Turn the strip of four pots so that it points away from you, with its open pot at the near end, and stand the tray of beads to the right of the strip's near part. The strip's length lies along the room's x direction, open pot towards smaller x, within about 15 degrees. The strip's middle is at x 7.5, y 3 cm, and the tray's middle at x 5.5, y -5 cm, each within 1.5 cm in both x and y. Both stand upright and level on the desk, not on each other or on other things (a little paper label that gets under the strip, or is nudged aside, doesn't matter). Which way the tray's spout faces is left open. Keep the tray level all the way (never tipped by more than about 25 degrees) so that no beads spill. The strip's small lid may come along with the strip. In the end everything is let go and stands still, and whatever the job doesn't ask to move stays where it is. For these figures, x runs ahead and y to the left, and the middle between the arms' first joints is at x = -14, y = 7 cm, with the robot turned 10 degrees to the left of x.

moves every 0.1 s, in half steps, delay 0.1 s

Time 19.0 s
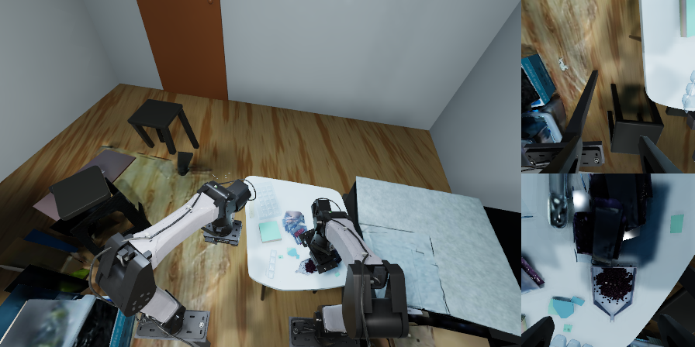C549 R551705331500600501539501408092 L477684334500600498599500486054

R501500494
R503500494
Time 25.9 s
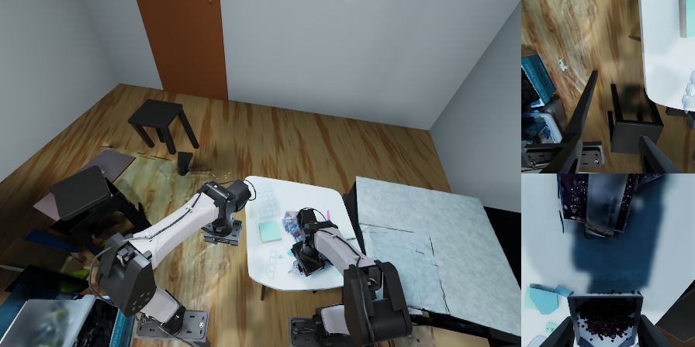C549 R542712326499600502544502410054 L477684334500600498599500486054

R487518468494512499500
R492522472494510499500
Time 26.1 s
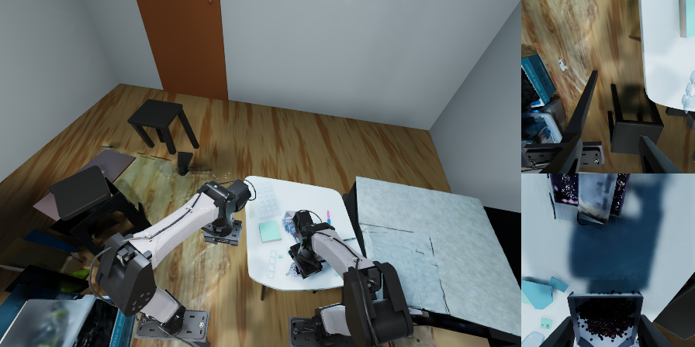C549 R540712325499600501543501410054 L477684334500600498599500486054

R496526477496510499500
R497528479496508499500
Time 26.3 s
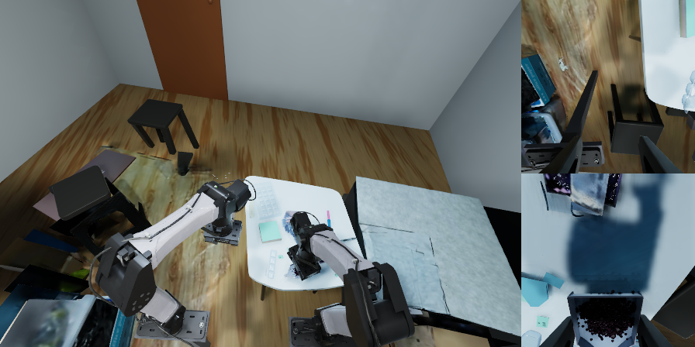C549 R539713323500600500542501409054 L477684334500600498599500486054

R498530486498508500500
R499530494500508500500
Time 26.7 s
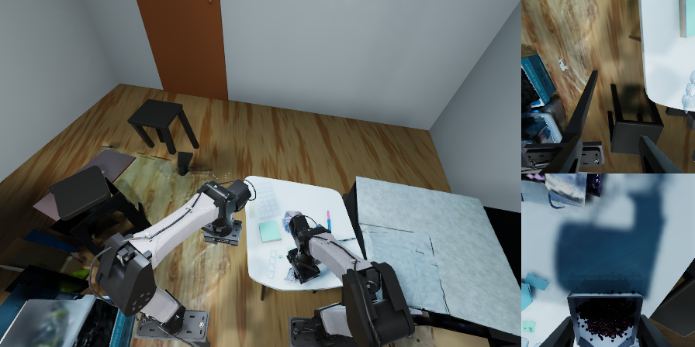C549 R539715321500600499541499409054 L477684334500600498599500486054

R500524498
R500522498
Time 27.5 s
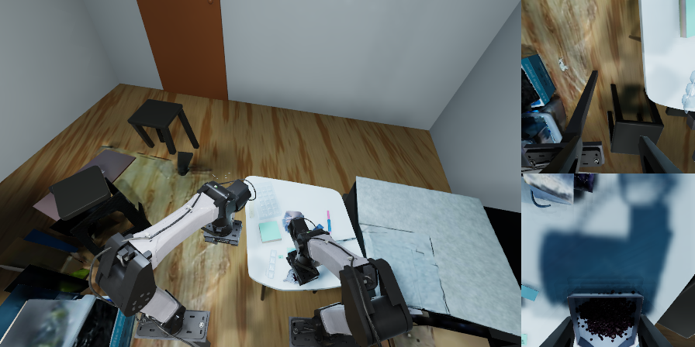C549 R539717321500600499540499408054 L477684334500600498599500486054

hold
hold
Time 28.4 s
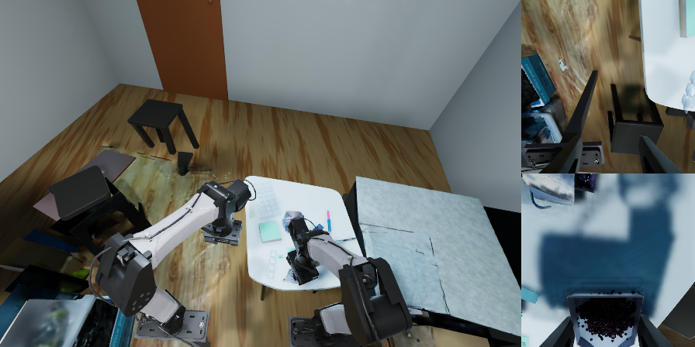C549 R539718321500600499539499408059 L477684334500600498599500486054

R500500498500500500514
hold
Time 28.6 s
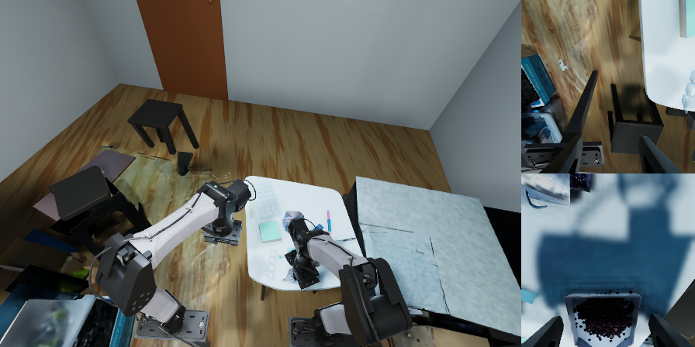C549 R539718321500600499539499408076 L477684334500600498599500486054

hold
R500498500
R500496498
R500494498
R500494498
R500480498
R500466498
R502438498
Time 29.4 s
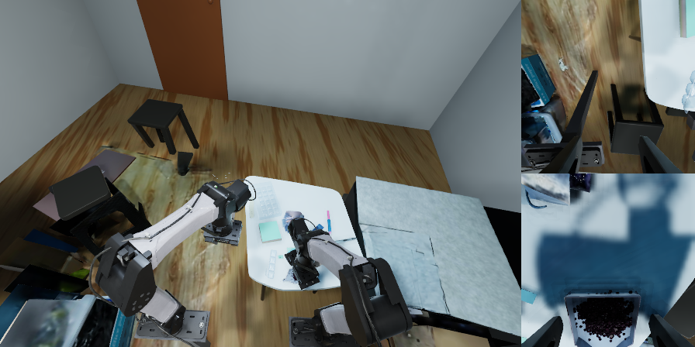C549 R539718321500600499539499408077 L477684334500600498599500486054

R502412502
R510394512
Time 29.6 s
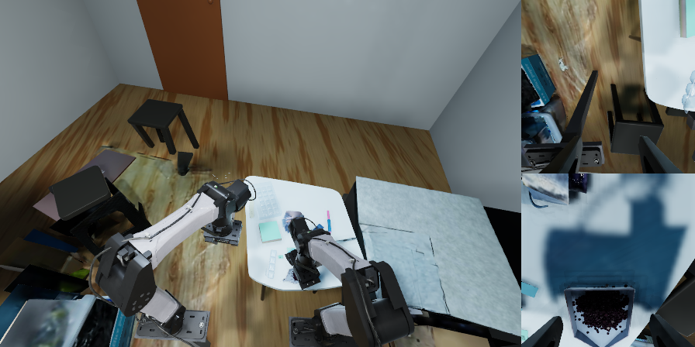C549 R539714321500600499539499408077 L477684334500600498599500486054

R521390507
R532394503492498499500
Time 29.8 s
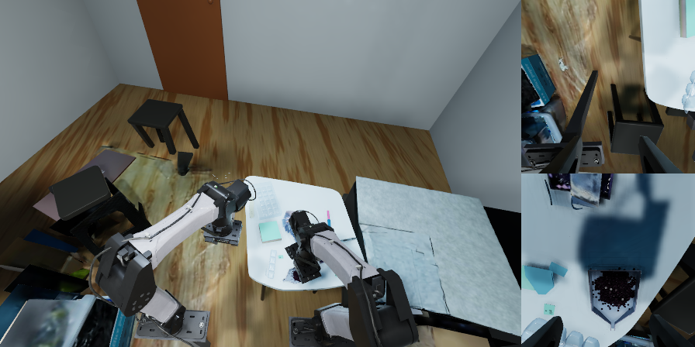C549 R539707324499600502538502408077 L477684334500600498599500486054

R540400502492496499500
R535418498492494499500
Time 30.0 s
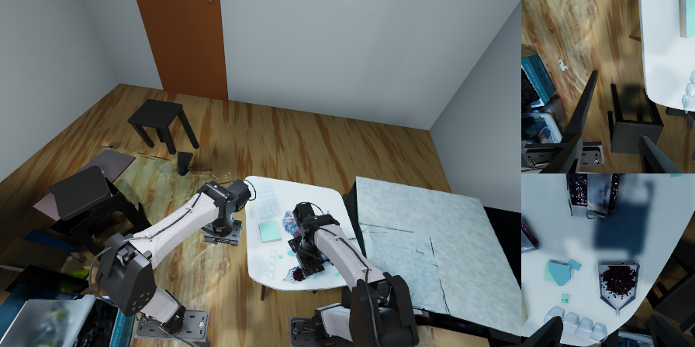C549 R541699326499600502537502407077 L477684334500600498599500486054

R528438490492492499500
R517462484490492498500
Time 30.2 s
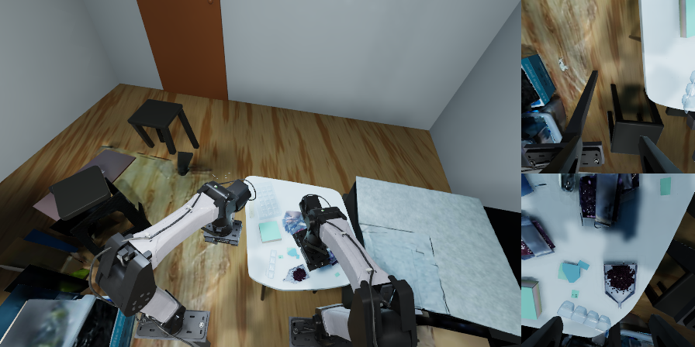C549 R543694328499600502536503407077 L477684334500600498599500486054

R511474483492494499500
R508480487494494499500
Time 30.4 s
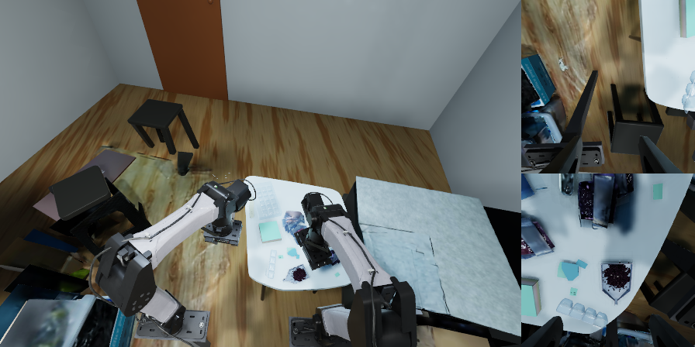C549 R544692327500600501537501407077 L477684334500600498599500486054

R507482493496496499500
R507482495
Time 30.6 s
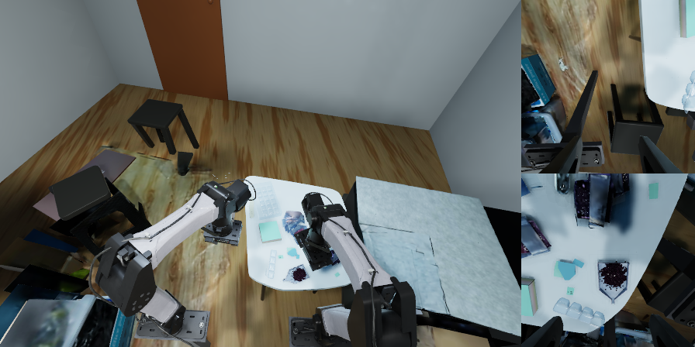C549 R544692327500600500537500407077 L477684334500600498599500486054

R507482497
R504486499
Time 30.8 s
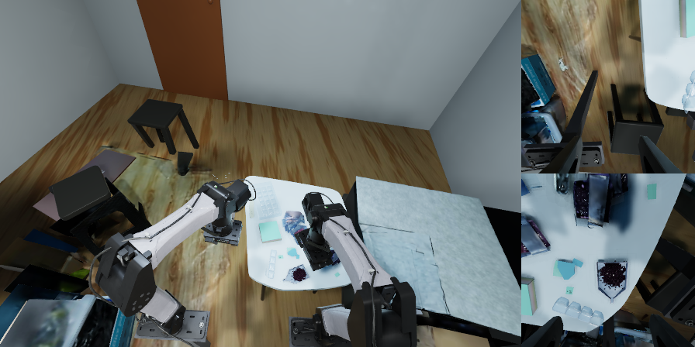C549 R544691326500600499538499407077 L477684334500600498599500486054

R503492496
R502496498
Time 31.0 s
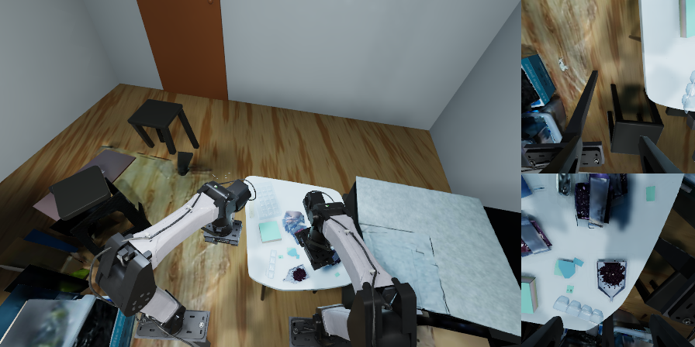C549 R545690326500600499539499408077 L477684334500600498599500486054

hold
hold
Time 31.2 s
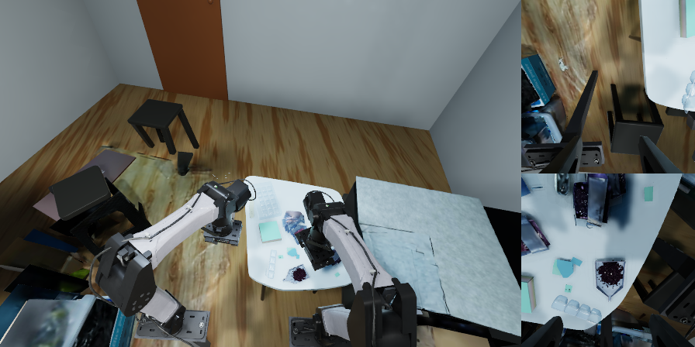C549 R545690326500600498539498408077 L477684334500600498599500486054

hold
hold
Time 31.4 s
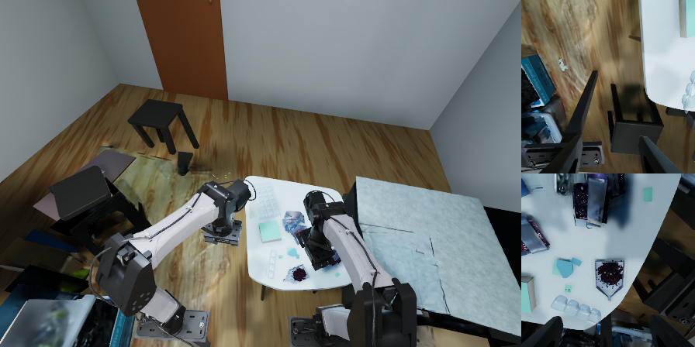C549 R545690326500600498539498408077 L477684334500600498599500486054

hold
hold
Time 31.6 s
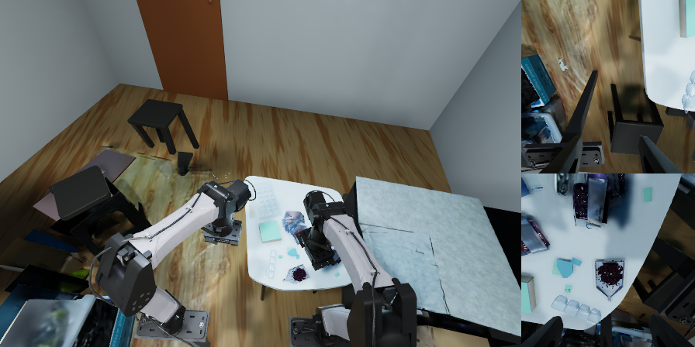C549 R545690326500600498539498408077 L477684334500600498599500486054

hold
hold
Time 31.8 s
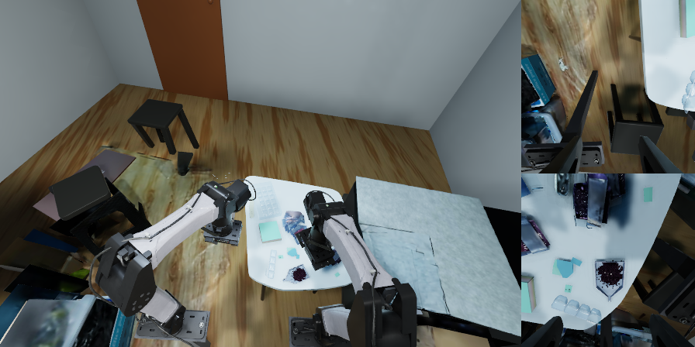C549 R545690326500600498539498408077 L477684334500600498599500486054

hold
hold
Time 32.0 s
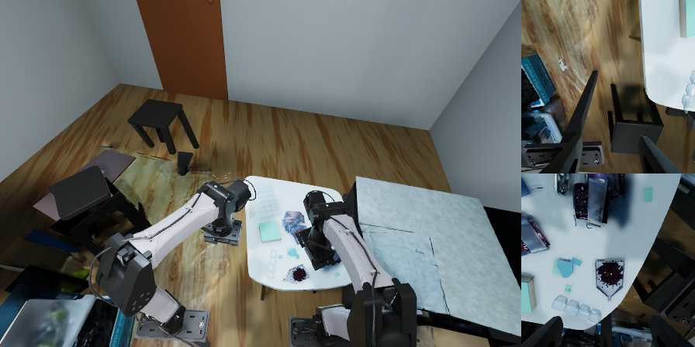C549 R545690326500600498539498408077 L477684334500600498599500486054

hold
hold
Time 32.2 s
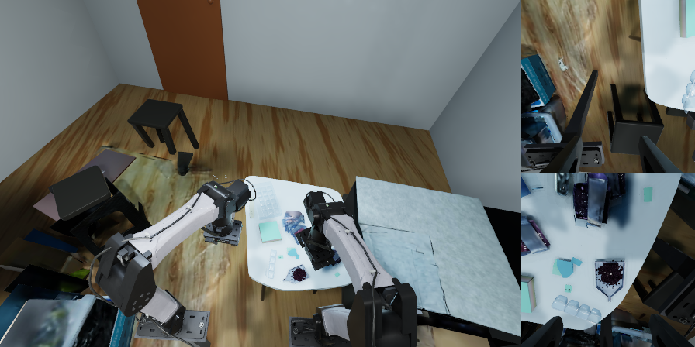C549 R545690326500600498539498408077 L477684334500600498599500486054

hold
hold
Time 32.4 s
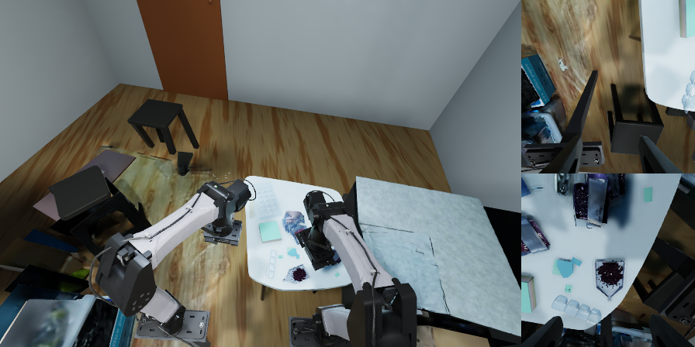C549 R545690326500600498539498408077 L477684334500600498599500486054

done
